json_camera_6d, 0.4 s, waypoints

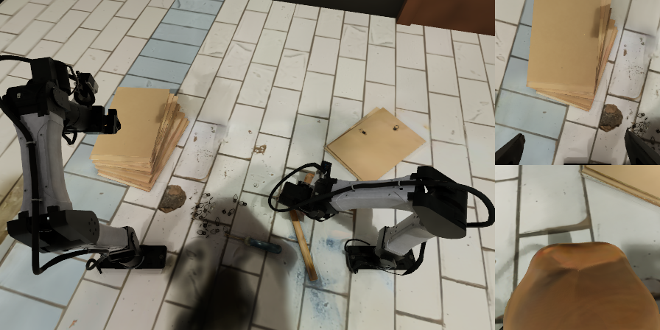R 214 84 941, 20 -17 97, 94 31 -14, 70. L -396 -105 773, 0 5 100, 100 -1 0, 92. Camera 932, 0 -50 -86
{"right": {"position": [0.214, 0.084, 0.941], "rotation": [0.277, -0.934, -0.224, 0.941, 0.311, -0.136], "gripper": 0.070}, "left": {"position": [-0.396, -0.105, 0.773], "rotation": [-0.011, -0.999, 0.051, 1.000, -0.011, -0.003], "gripper": 0.092}}

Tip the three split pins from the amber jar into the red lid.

{"right": {"position": [0.225, 0.093, 0.945], "rotation": [0.227, -0.913, -0.339, 0.935, 0.302, -0.186], "gripper": 0.065}, "left": {"position": [-0.396, -0.105, 0.773], "rotation": [-0.011, -0.999, 0.050, 1.000, -0.011, -0.003], "gripper": 0.092}}
